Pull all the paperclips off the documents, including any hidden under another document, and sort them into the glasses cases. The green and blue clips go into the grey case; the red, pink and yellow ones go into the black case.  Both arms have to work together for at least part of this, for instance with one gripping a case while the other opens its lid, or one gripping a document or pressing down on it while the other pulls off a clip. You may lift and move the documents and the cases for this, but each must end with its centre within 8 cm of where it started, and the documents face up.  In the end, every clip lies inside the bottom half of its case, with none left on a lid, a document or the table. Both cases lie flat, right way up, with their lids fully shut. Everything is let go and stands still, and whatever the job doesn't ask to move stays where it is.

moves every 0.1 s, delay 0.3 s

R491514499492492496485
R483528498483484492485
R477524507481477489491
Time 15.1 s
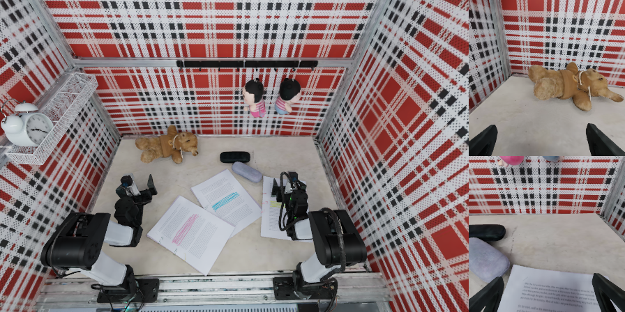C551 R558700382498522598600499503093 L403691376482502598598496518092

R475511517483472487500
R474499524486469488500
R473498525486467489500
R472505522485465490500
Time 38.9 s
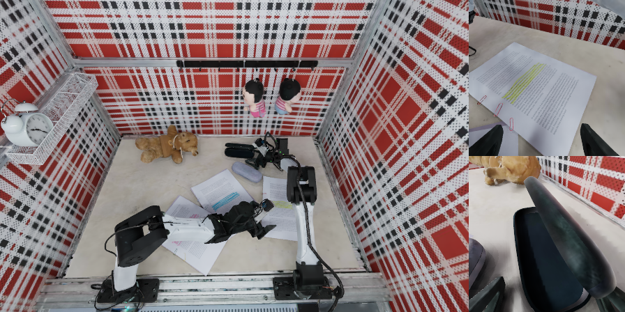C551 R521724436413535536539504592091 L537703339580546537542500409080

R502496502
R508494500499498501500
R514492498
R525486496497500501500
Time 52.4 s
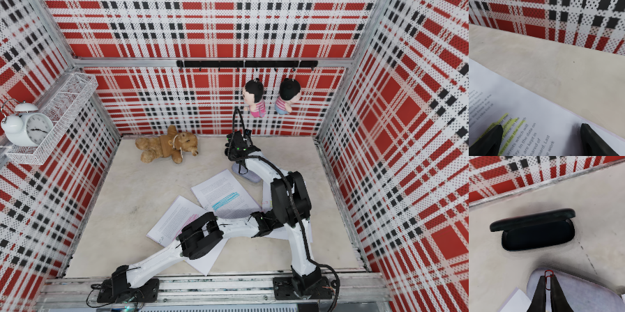C551 R511701421507571570598510480007 L578725352584541536539500408080

R499522522506499497500 L496514498498500504500
R500526523505500498500 L496514498498500504500
R501528523505500499500 L496514498498500504500
R501528523505500499500 L496513498498500504500
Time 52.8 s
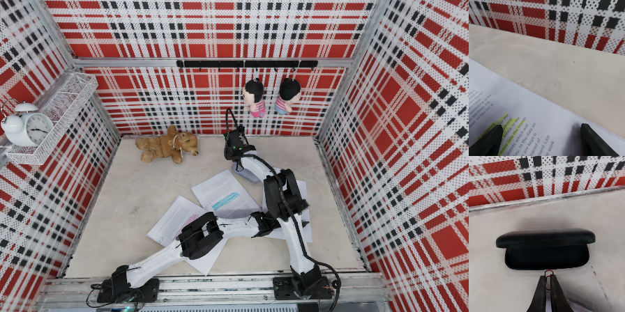C551 R508704429507567574599503488007 L578725352584541536539500408080

R504525521505500500500 L496514498498500504500
R505522521505501500500 L496514498498500504500
R504516519505501500500 L496514498498500504500
R502511517505500500500 L496513498498500504500
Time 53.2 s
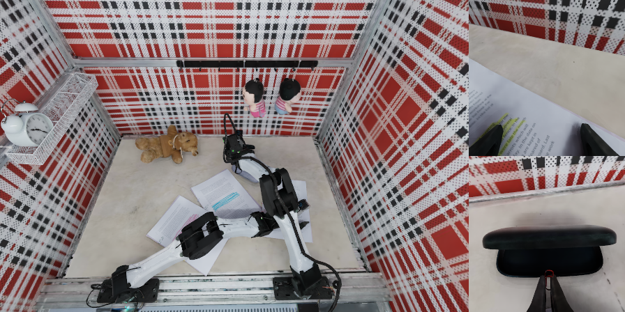C551 R507713431508567574599501489007 L578725352584541536539500408080

R501507514505500500500 L496513498498500504500
R501505512504500500500 L496513498498500504500
R501504512504500501500 L496514498498500504500
R501505511504500500500 L496514498498500504500
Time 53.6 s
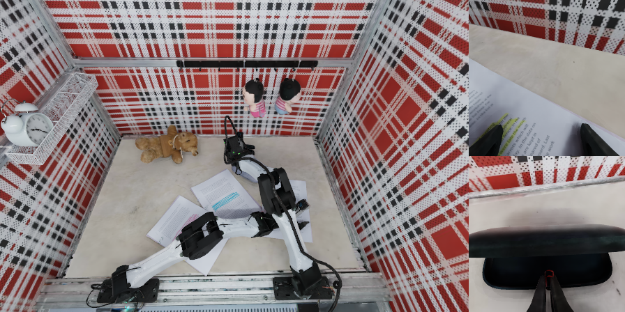C551 R508718434509567574599501488007 L578725352584541536539500408080

R502507510503500500500 L496513498498500504500
R502507510503500500500 L496514498498500504500
R502506508 L496514498498500504500
R502502506 L496513498498500504500
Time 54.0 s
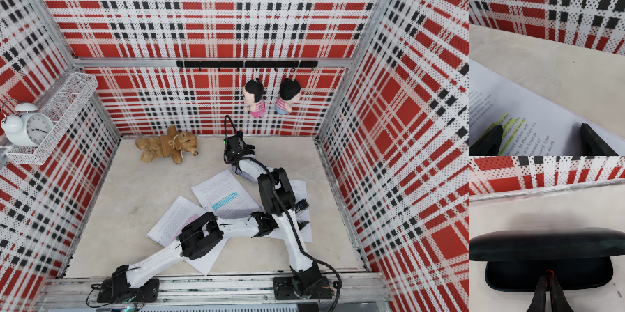C551 R508717434508566574599501488007 L578725352584541536539500408080

R500497504 L496514498498500504500
R499496502 L496514498498500504500
R499498501 L496513498498500504500
L496513498498500504500
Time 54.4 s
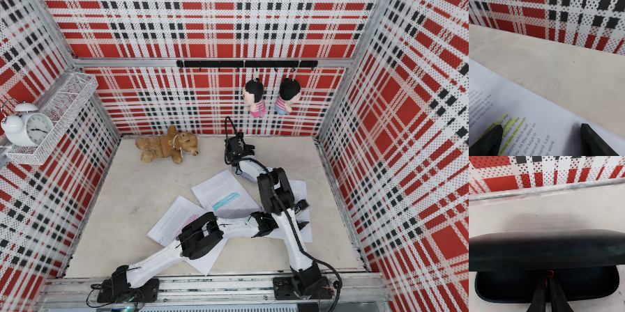C551 R509719436508565575599501488007 L578725352584541536539500408080

L496513498498500504500
L496514498498500504500
R500500499500500500518 L496514498498500504500
R500500499500500500518 L496513498498500504500
R499499499500500500511 L496514498498500504500
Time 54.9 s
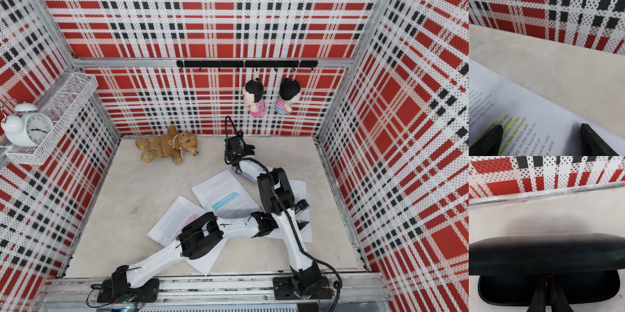C551 R509719437508564576599502488007 L578725352584541536539500408080

R499498500 L496514498498500504500
R499494500501500500500 L496514498498500504500
R499491500502500501500 L496514498498500504500
R500487496 L496513498498500504500
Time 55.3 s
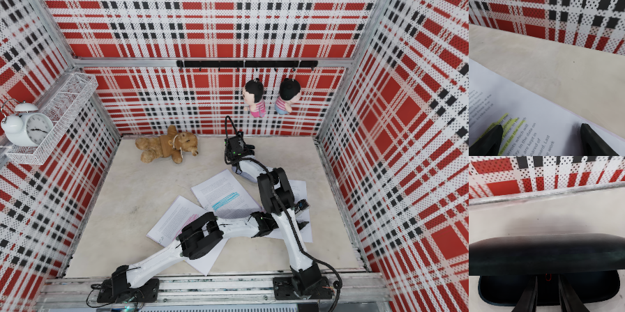C551 R509719437508564576599502488024 L578725352584541536539501408080

R500483493501501500500 L496513498498500504500
R501477487 L496513498498500504500
R501470483499501499500 L496513498498500504500
R503461478 L496514498498500504500
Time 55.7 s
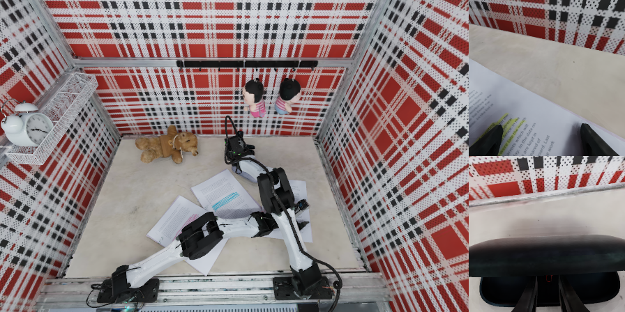C551 R508718437508564577599502488024 L578725352584541536539501408080

R501453476498502500500 L496513498498500504500
R500454470496504504500 L496513498498500504500
R498459467494506508500 L496513498498500504500
R504472454489512515500 L496513498498500504500
